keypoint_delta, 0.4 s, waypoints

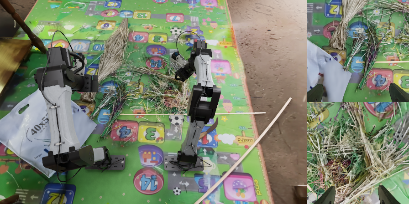R 154 759 575, -35 90 27, 66 3 75, 62. L -288 596 397, 0 88 47, 100 1 -1, 92. Camera 915, 0 88 47, 100 0 0

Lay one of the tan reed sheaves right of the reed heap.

R475556574502496468445493479 L500500500
